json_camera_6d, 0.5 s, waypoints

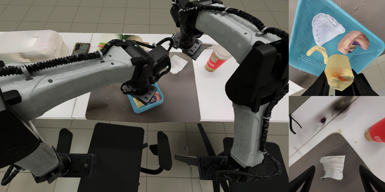R 198 -211 590, 27 11 96, 75 60 -28, 94. L -11 5 509, 3 36 93, 82 52 -23, 48. Camera 546, 1 -40 -92
{"right": {"position": [0.198, -0.211, 0.590], "rotation": [0.600, -0.796, -0.078, 0.755, 0.595, -0.276], "gripper": 0.094}, "left": {"position": [-0.011, 0.005, 0.509], "rotation": [0.565, -0.775, 0.283, 0.824, 0.516, -0.232], "gripper": 0.048}}

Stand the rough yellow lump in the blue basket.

{"right": {"position": [0.198, -0.211, 0.591], "rotation": [0.601, -0.795, -0.082, 0.750, 0.596, -0.287], "gripper": 0.094}, "left": {"position": [-0.013, 0.013, 0.529], "rotation": [0.565, -0.754, 0.334, 0.825, 0.520, -0.221], "gripper": 0.043}}
